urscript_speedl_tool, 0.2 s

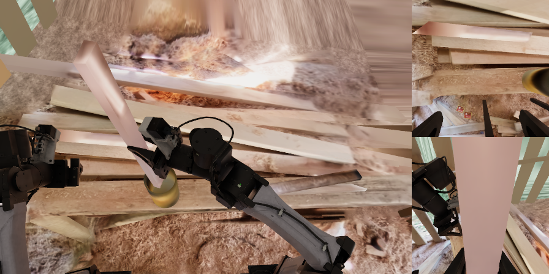R -125 521 268, -93 10 35, 35 -2 94, 34. L -346 664 257, -1 87 49, 100 0 2, 92. Camera 979, 5 88 48, 100 -6 0

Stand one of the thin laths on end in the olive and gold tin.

speedl(in_tool([-0.143, 0.006, 0.002, 0.01, 0.05, -0.01]), a=5) # right
rq_move(255) # right
speedl(in_tool([0.000, 0.000, 0.000, 0.00, 0.00, 0.00]), a=5) # left
rq_move(0) # left
